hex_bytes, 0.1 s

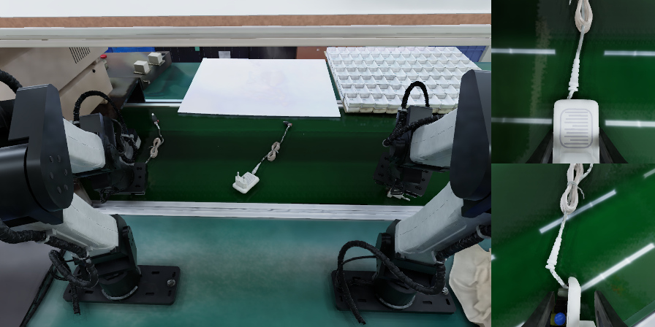R 348 532 492, 32 82 48, 84 -2 -54, 39. L -276 541 504, 1 84 55, 100 0 -1, 39. Camera 554, -1 69 73, 100 2 0

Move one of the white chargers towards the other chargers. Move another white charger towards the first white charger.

82F7FB7C97FB7FB809F2581F7FF7C7800800800BE1
